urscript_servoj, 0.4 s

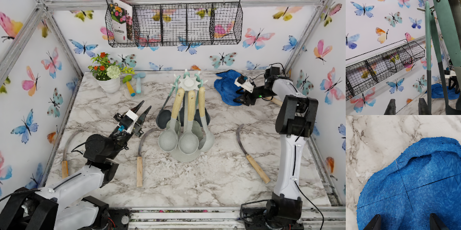R joints -11 151 124 -46 -46 -69, 562 -282 19, 33 69 -65, 91 -41 3, 54. L joints -23 65 17 69 16 17, 294 131 305, 72 -61 33, -49 -78 -38, 22. Camera -106 31 835, 56 1 -83, 0 -100 -2
servoj([-0.2001, 2.6340, 2.1667, -0.8087, -0.7995, -1.2085]) # right
rq_move(107) # right
servoj([-0.4077, 1.1384, 0.3002, 1.2021, 0.2850, 0.2992]) # left
rq_move(195) # left

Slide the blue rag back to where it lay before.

servoj([-0.1682, 2.6552, 2.1951, -0.8719, -0.8411, -1.2781]) # right
rq_move(58) # right
rq_move(192) # left
